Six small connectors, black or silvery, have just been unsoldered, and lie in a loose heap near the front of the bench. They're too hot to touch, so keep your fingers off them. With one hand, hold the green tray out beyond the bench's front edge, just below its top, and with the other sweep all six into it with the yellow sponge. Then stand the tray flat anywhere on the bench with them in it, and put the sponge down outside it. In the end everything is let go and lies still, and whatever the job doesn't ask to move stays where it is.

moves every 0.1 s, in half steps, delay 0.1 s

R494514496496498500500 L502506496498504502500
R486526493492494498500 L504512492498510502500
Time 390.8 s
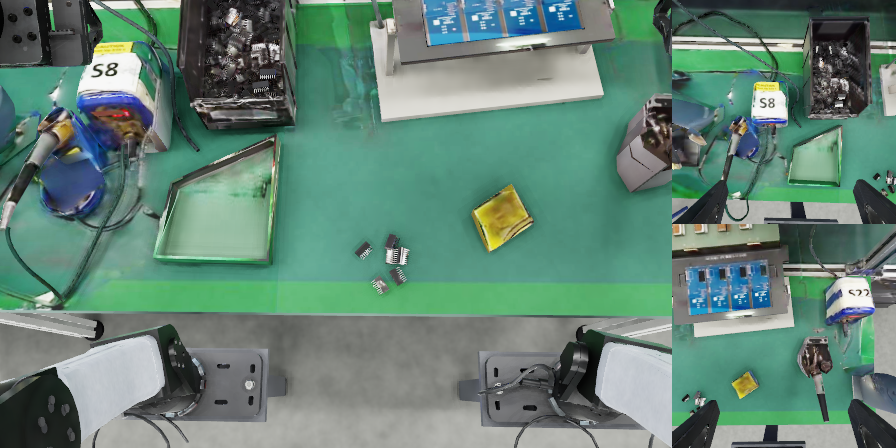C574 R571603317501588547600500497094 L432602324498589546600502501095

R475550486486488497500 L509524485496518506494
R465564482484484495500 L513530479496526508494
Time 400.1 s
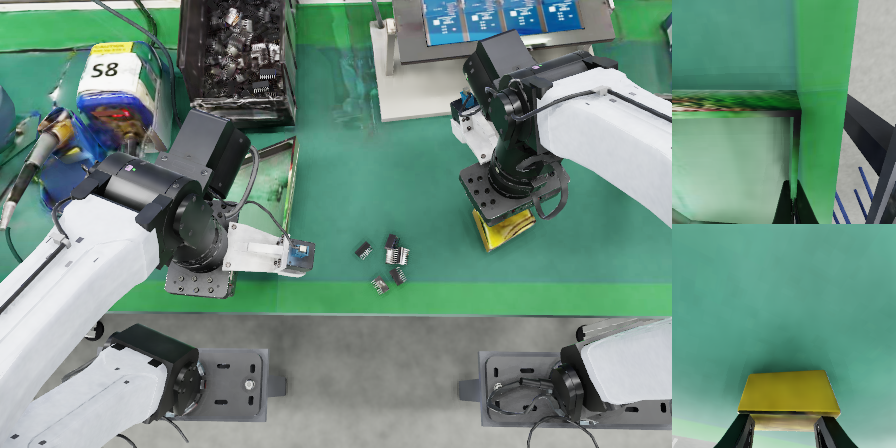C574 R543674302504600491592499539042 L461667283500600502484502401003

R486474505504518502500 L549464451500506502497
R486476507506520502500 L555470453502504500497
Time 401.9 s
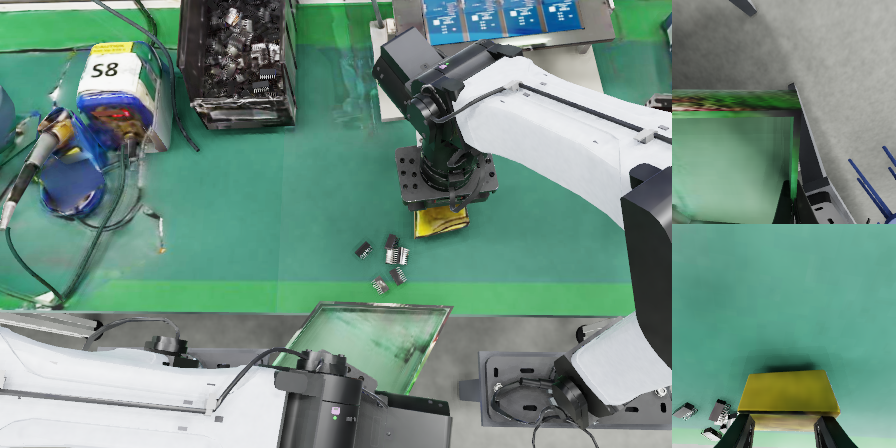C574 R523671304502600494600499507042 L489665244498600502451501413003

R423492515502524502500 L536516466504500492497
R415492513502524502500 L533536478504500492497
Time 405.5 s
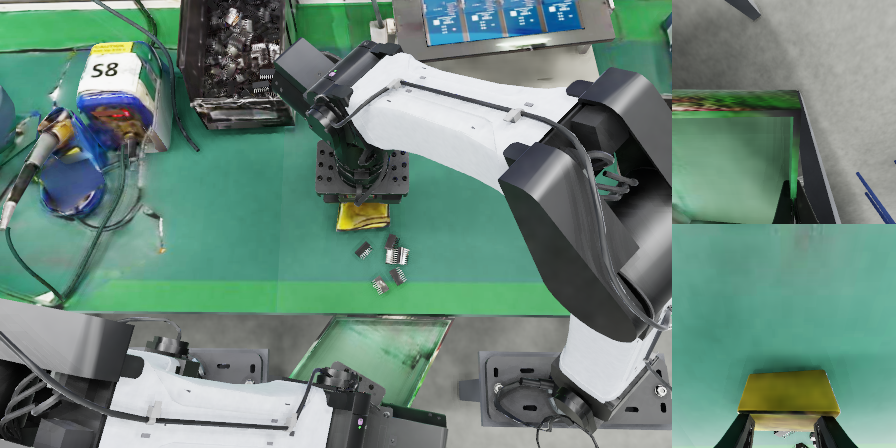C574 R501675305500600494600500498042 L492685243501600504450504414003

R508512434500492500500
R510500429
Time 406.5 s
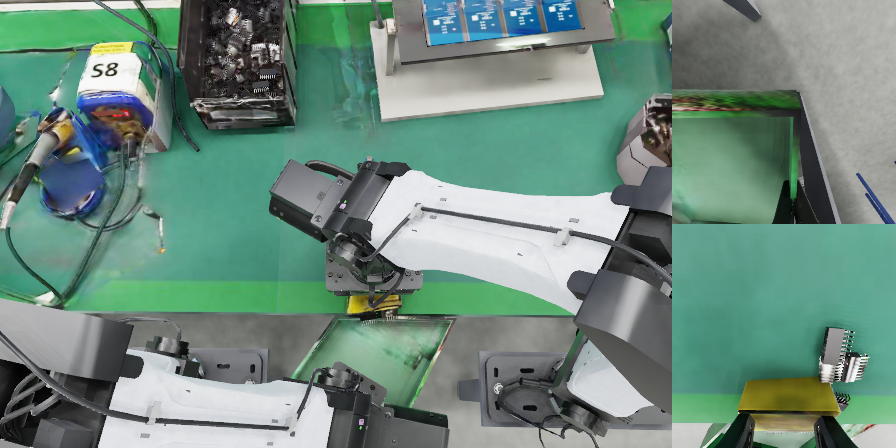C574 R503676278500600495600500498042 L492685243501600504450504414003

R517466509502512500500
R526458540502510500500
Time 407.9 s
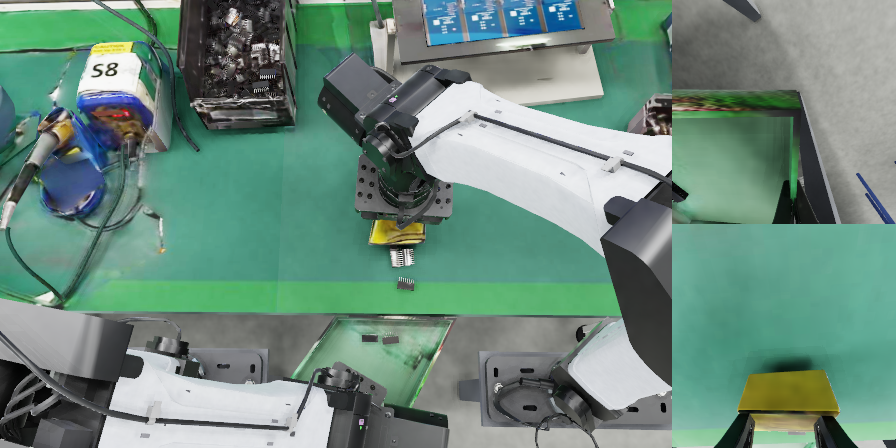C574 R511670301498600499599501489042 L492685243501600504450504414003

R514500531
R512500529
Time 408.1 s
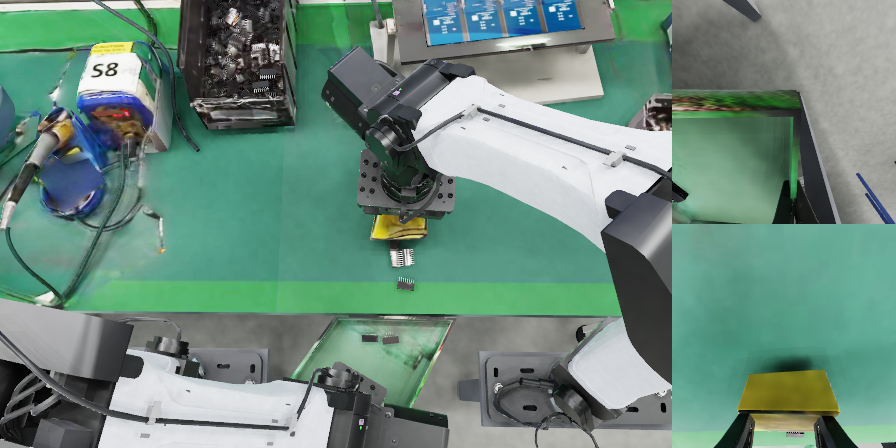C574 R512670302498600499599502489042 L492685243501600504450504414003

R512500529506500498500
R510498525506500498500
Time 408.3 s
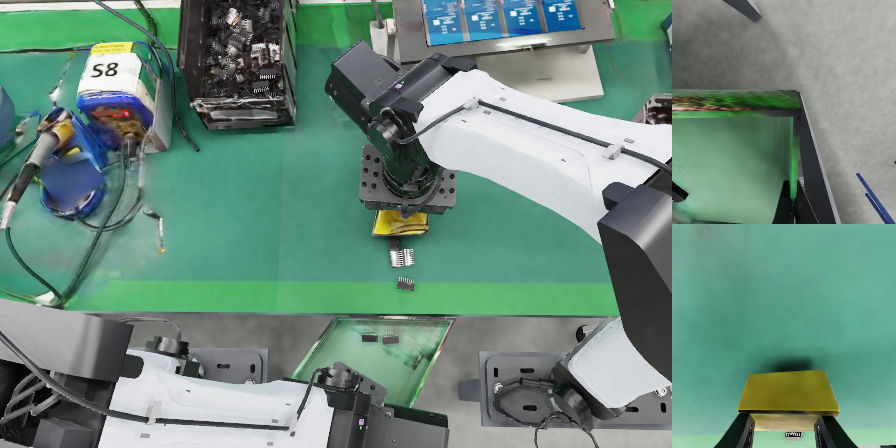C574 R513670304498600499599502489042 L492685243501600504450504414003

R509498519506500498500
R507498516506498498500
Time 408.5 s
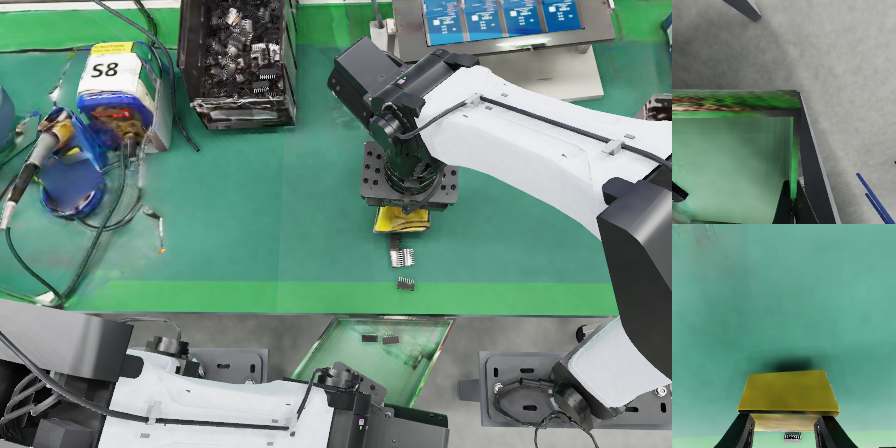C574 R513670304498600499599502488042 L492685243501600504450504414003

R507500514
R507500514
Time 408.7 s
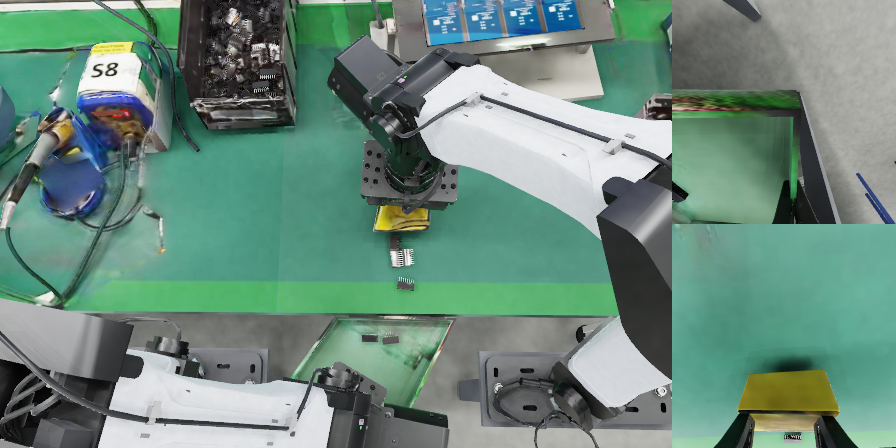C574 R513670304498600499599502489042 L492685243501600504450504414003

R507500514
R505500512
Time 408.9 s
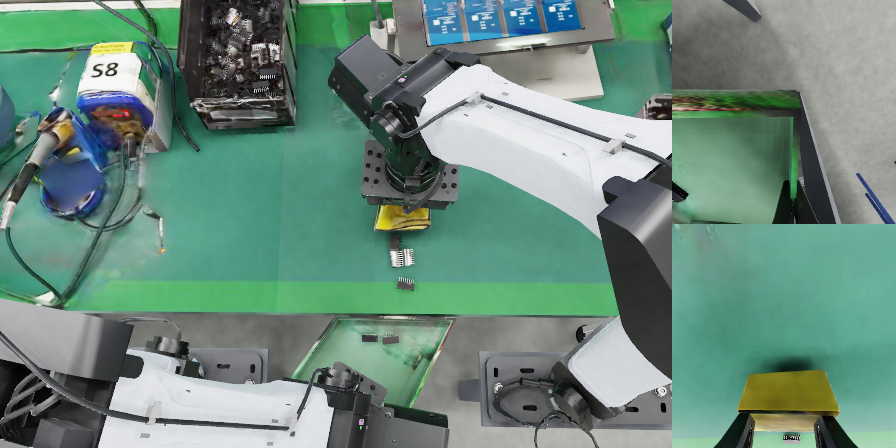C574 R513670305499600500599501489042 L492685243501600504450504414003

R503500508
hold
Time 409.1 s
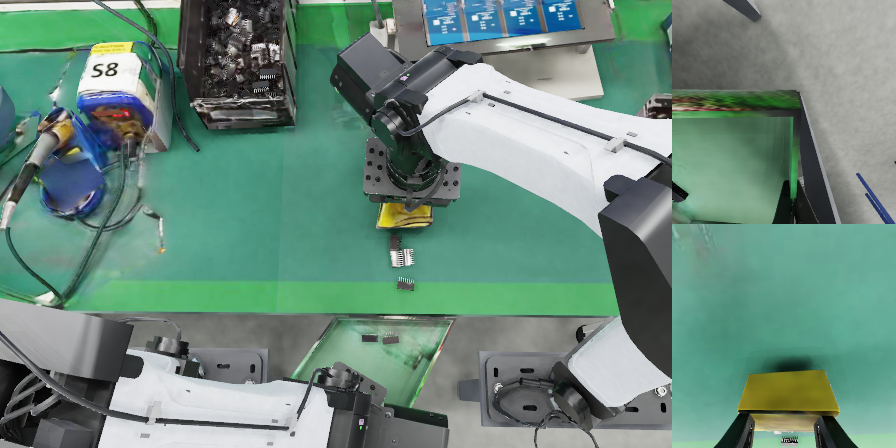C574 R514670306499600501599501489042 L492685243501600504450504414003

hold
hold
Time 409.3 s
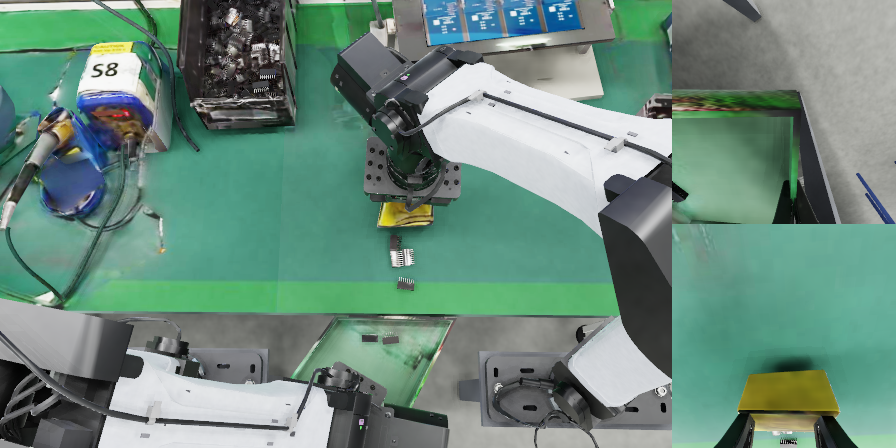C574 R514670306500600501599501490042 L492685243501600504450504414003

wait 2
R496510498
R492522498
R488532493
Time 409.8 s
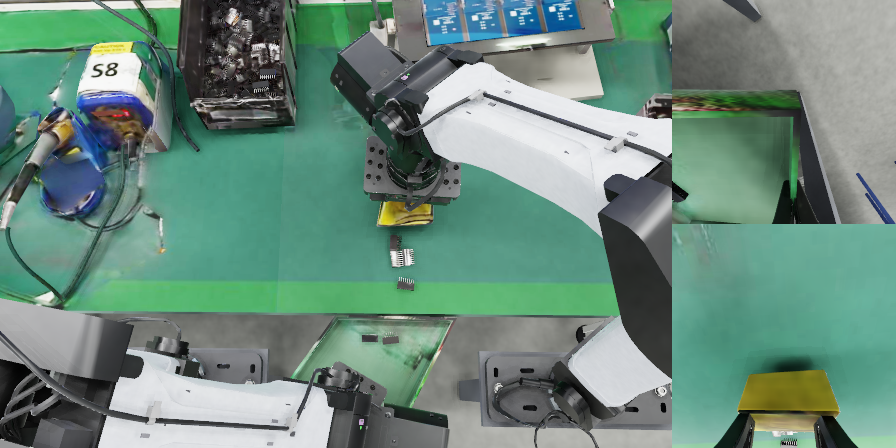C574 R514671306499600502599501490042 L492685243501600504450504414003

R489540487
R492532463
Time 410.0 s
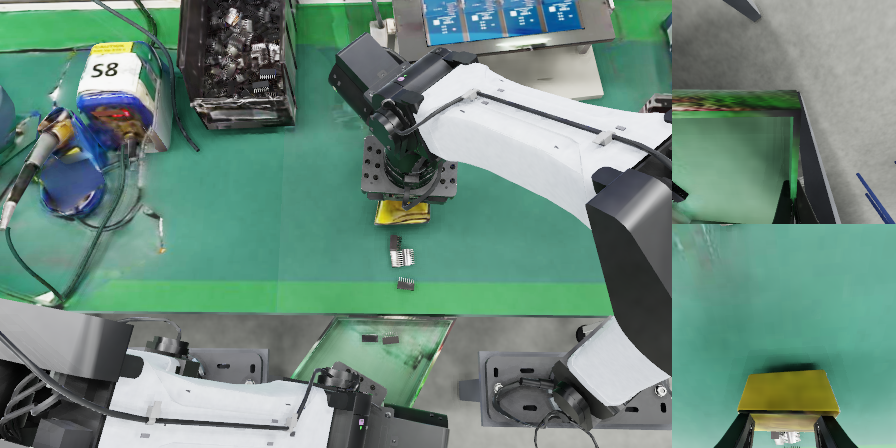C574 R513673307499600502599501490042 L492685243501600504450504414003

R494522443
R497510426
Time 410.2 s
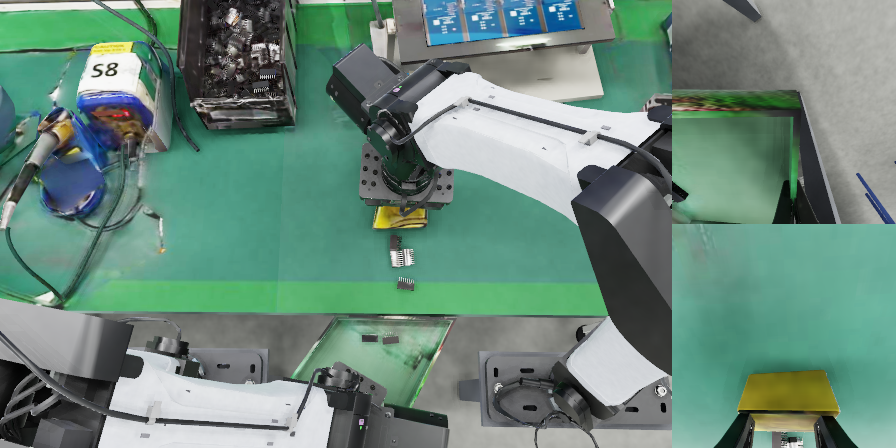C574 R512676304500600502600500491042 L492685243501600504450504414003

R497500420
R502500412496506500500
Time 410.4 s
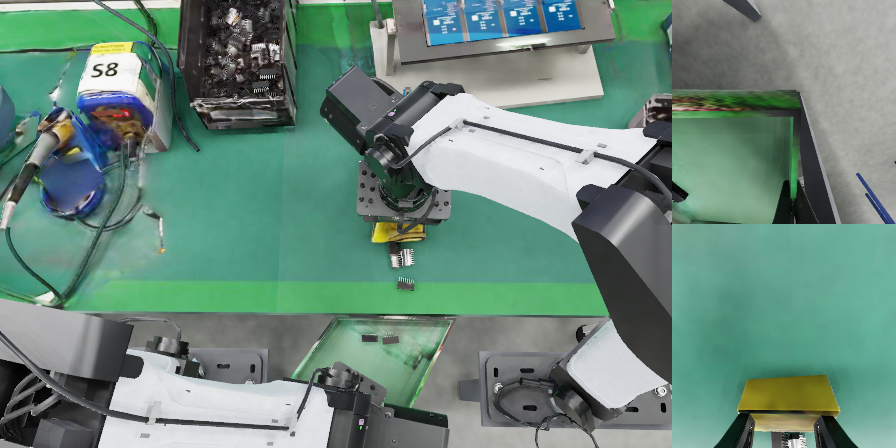C574 R512676299499600503600501492042 L492685243501600504450504414003

R502502412494506500500
R504504410490508499500
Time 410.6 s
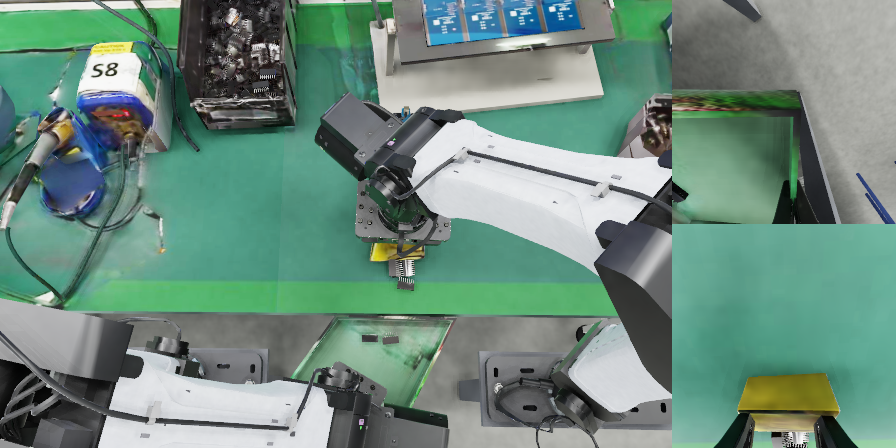C574 R511676292499600503600501492042 L492685243501600504450504414003

R506504408488508499500
R508506410484508499500
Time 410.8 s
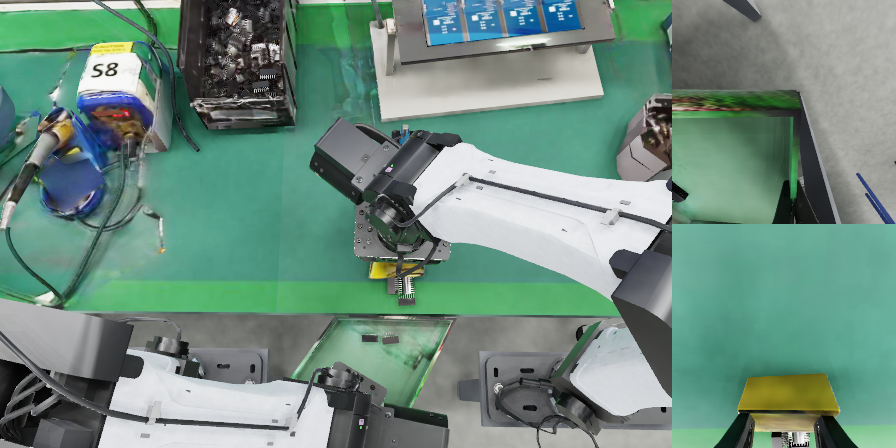C574 R511676288499600502600501492042 L492685243501600504450504414003

R510506410482508499500
R512492431484508497500
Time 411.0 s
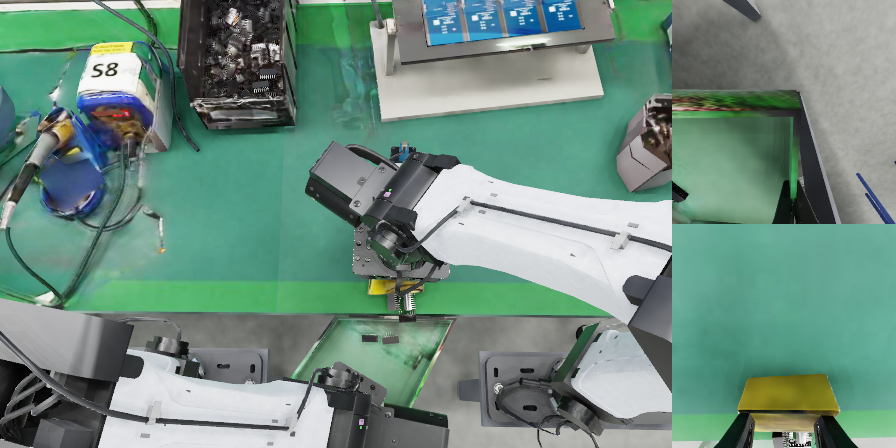C574 R510676283499600501600501492042 L492685243501600504450504414003

R513478449486508497500
R535466478488506497500
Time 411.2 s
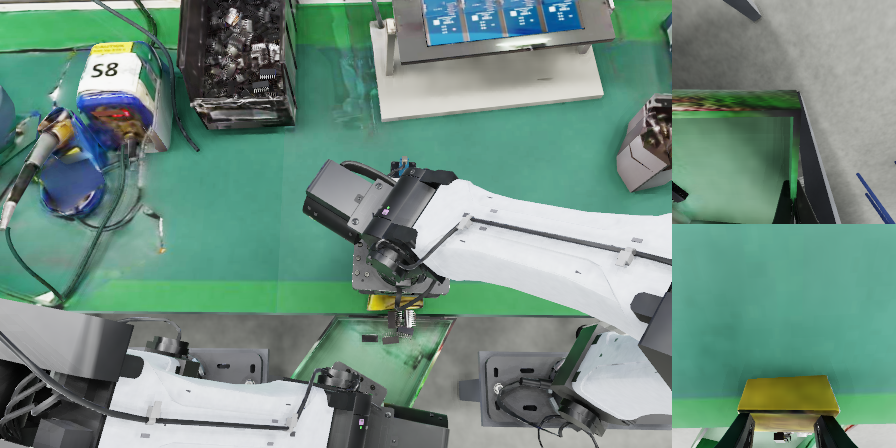C574 R510675279499600498600501491042 L492685243501600504450504414003

R554458497490506499500
R573466513492504501500
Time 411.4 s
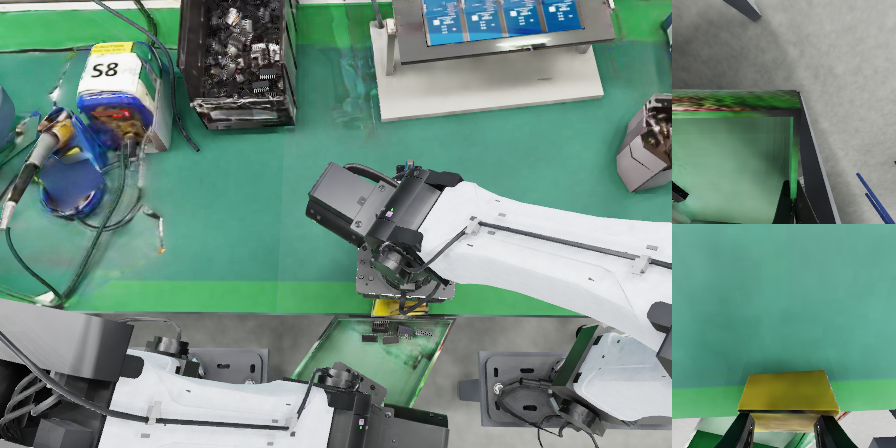C574 R513673280499600497599500488042 L492685243501600504450504414003

R585478517492498500500
R584494509490494497500
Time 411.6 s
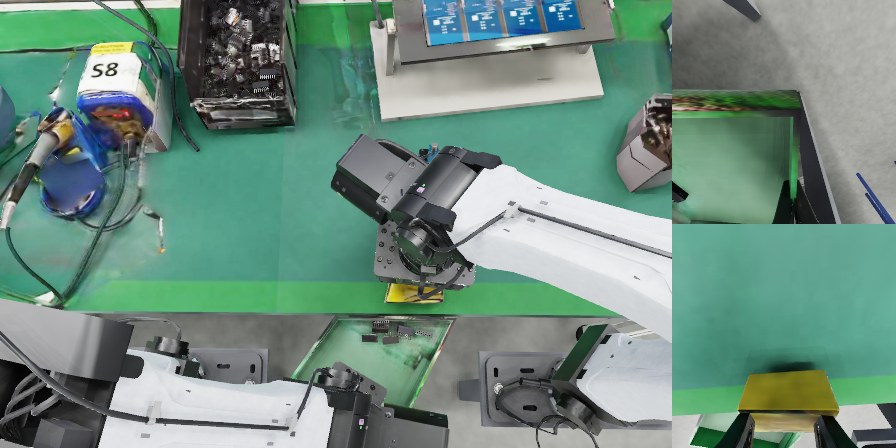C574 R519670284497600498599502484042 L492685243501600504450504414003

R588502502488490497500
R586504503488488497500
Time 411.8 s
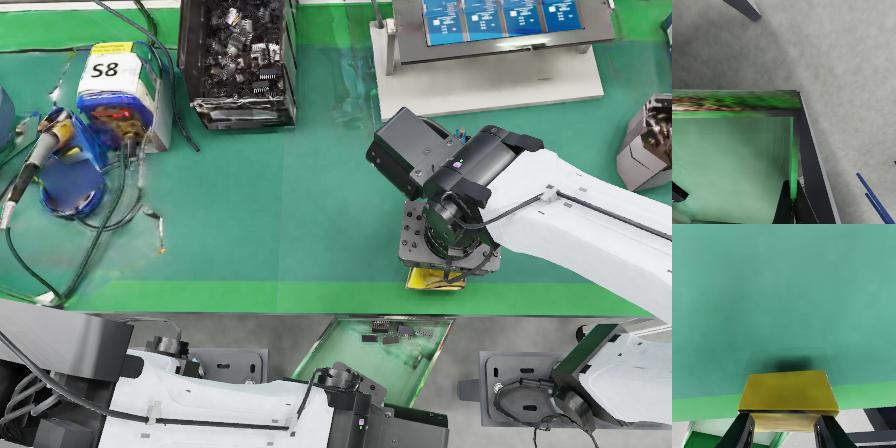C574 R526670286499600496599500484042 L492685243501600504450504414003

R580500505490488499500
R572500504492486501500
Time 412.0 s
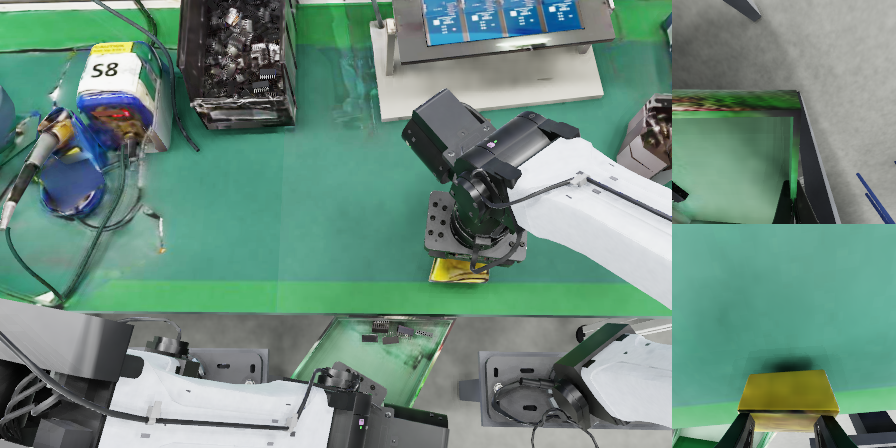C574 R533670289499600495598500483042 L492685243501600504450504414003

R564502500492486501500
R556502496492486501500
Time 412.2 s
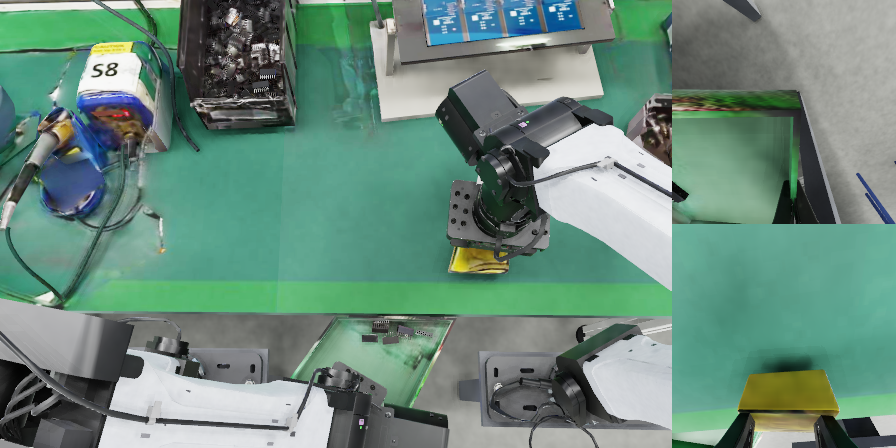C574 R538670291499600495599500483042 L492685243501600504450504414003

R545500493492488501500
R535500490494488502500
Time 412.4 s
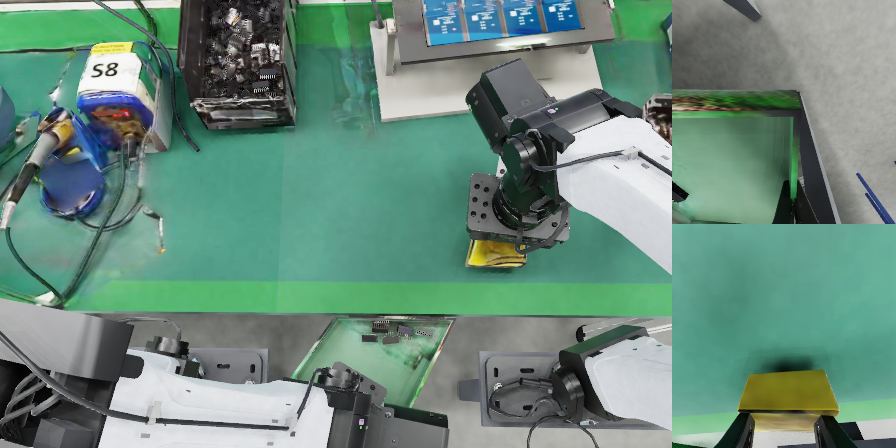C574 R543670293499600494599500485042 L492685243501600504450504414003

R521500487494490502500
R517502487494492502500
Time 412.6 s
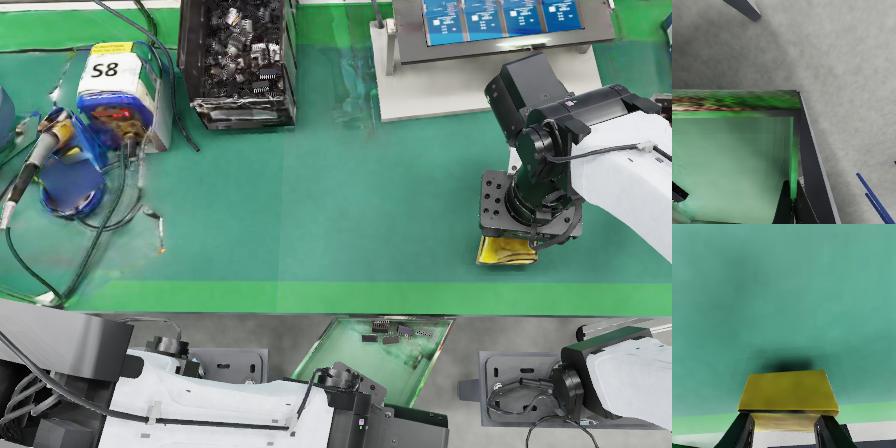C574 R545670293499600494599500486042 L492685243501600504450504414003

R515502487494494502500
R517502489494496500500
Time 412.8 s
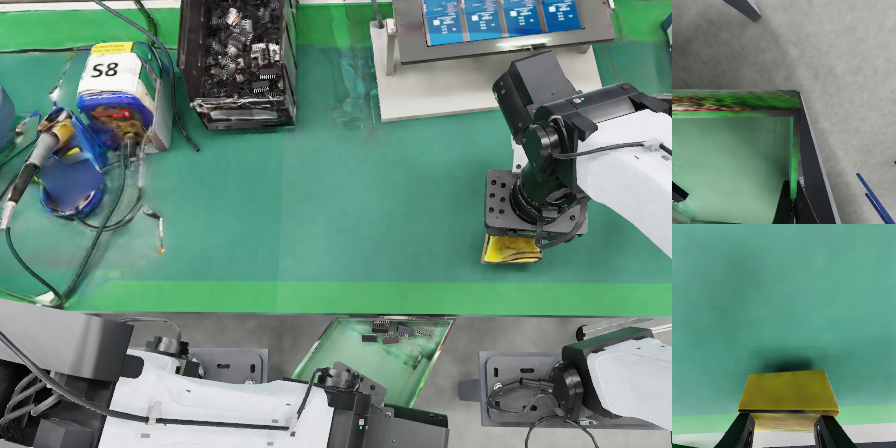C574 R546670294499600494599500487042 L492685243501600504450504414003

R517502489494496500500
R517502491494496500500
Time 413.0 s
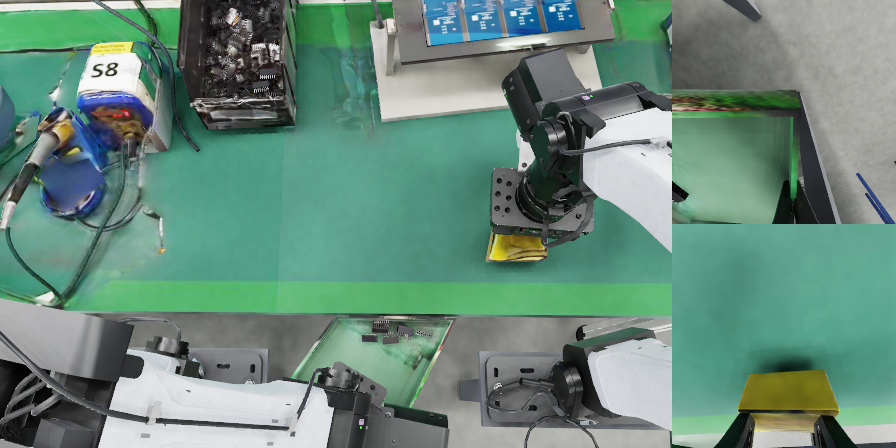C574 R547670294499600494599500488042 L492685243501600504450504414003

R519502491494498500500
R513500491494498502500
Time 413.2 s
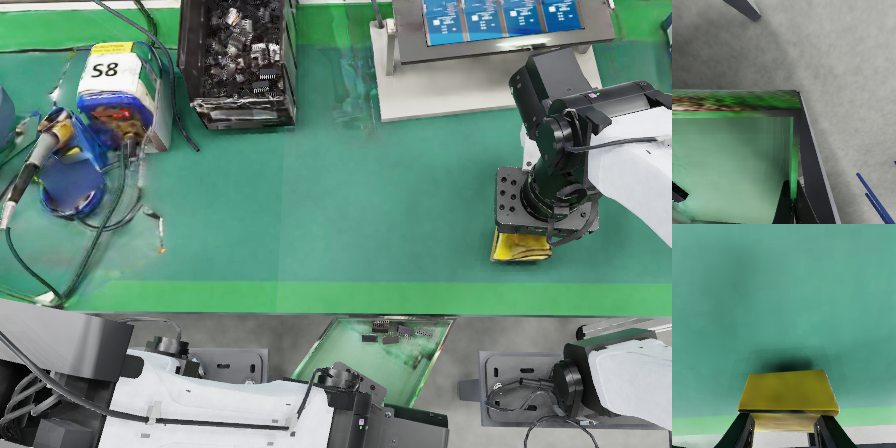C574 R549670294499600494599500488042 L492685243501600504450504414003

R505500490494496502500
R501500488494496502500
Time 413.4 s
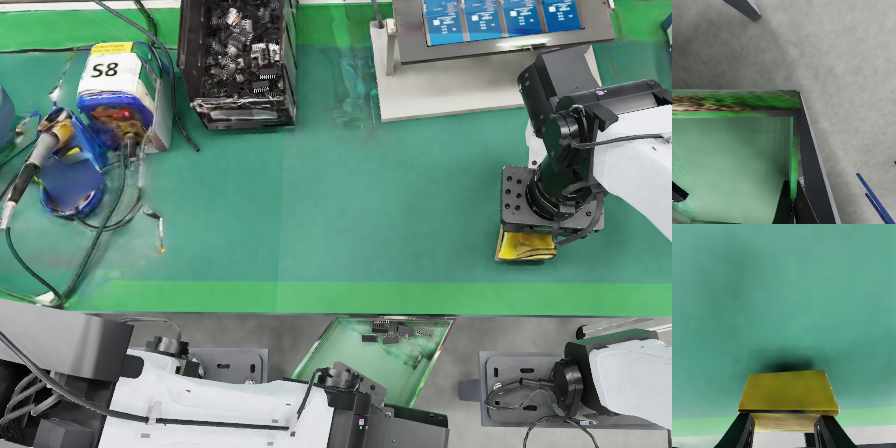C574 R550670295499600494599500488042 L492685243501600504450504414003

R497498488494498502500
R497498490
